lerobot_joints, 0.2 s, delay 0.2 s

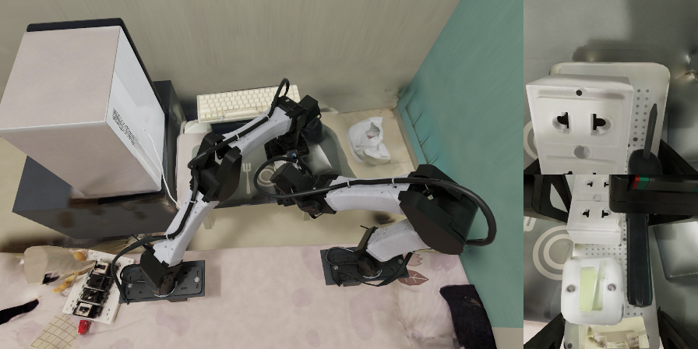R joints 51 77 31 -16 28 36, 239 -104 51, 64 4 -77, 12 -99 5, 80. L joints -48 144 132 -74 -4 -55, 349 -91 41, 12 0 -99, 13 -99 2, 81. Camera -199 11 869, 51 -2 -86, -8 -100 -2
{"right_j1.pos": 50.8, "right_j2.pos": 76.7, "right_j3.pos": 31.4, "right_j4.pos": -15.9, "right_j5.pos": 28.3, "right_j6.pos": 35.6, "right_grip.pos": 87, "left_j1.pos": -47.8, "left_j2.pos": 144.1, "left_j3.pos": 132.2, "left_j4.pos": -73.7, "left_j5.pos": -4.4, "left_j6.pos": -55.1, "left_grip.pos": 89}

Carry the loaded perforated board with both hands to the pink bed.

{"right_j1.pos": 60.7, "right_j2.pos": 74.0, "right_j3.pos": 30.7, "right_j4.pos": -20.9, "right_j5.pos": 32.8, "right_j6.pos": 44.1, "right_grip.pos": 80, "left_j1.pos": -49.8, "left_j2.pos": 131.6, "left_j3.pos": 113.9, "left_j4.pos": -67.1, "left_j5.pos": -7.4, "left_j6.pos": -58.4, "left_grip.pos": 82}
